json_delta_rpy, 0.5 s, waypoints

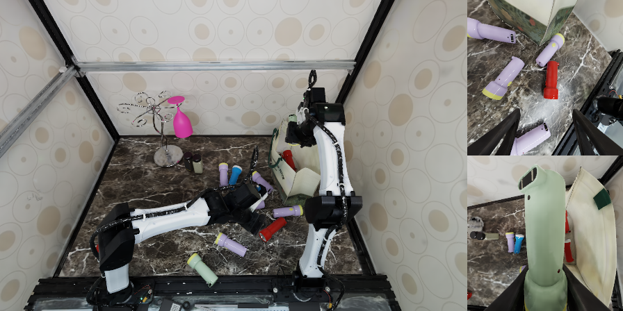R 434 -290 302, 46 12 -88, -9 -98 -18, 43. L 203 -149 135, 19 -55 -81, -72 -64 27, 78. Camera -120 -59 878, 64 -2 -77, -1 -100 1

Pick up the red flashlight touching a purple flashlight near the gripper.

{"right": {"position": {"x": 20.4, "y": -34.6, "z": -26.2}, "rotation": {"roll": -6.9, "pitch": 1.0, "yaw": -2.1}, "grip": 0.30}, "left": {"position": {"x": -27.3, "y": -11.8, "z": -16.7}, "rotation": {"roll": 11.0, "pitch": -4.7, "yaw": -5.0}, "grip": 0.81}}
